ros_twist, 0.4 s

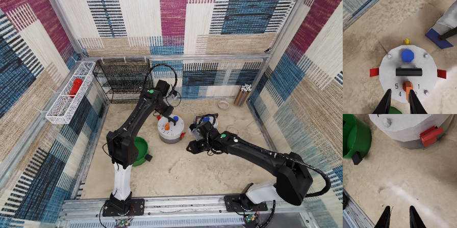R 253 -43 125, 23 54 -81, 43 -80 -42, 27. L 435 76 219, 36 -26 -90, -65 -76 -4, 27. Camera -113 60 882, 63 -1 -78, -3 -100 -1

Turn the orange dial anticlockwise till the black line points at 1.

right_twist: {linear: {x: -0.113, y: 0.032, z: 0.004}, angular: {x: 0.93, y: 0.24, z: -0.82}}
right_gripper: {position: 0.041}
left_twist: {linear: {x: -0.030, y: -0.011, z: -0.046}, angular: {x: 0.08, y: 0.07, z: -0.02}}
left_gripper: {position: 0.031}
